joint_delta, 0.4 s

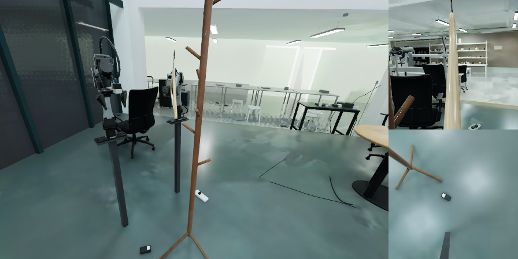R joints -13 78 98 -83 -5 -11, 281 -358 1178, 46 -1 -89, 0 -100 1, 93. L joints -52 88 52 56 -16 8, 321 -27 1247, 78 -54 33, -56 -83 -3, 12. Camera 1148 -680 1417, -63 67 -38, 71 70 5

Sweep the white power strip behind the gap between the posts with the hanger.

L506539441472560500488
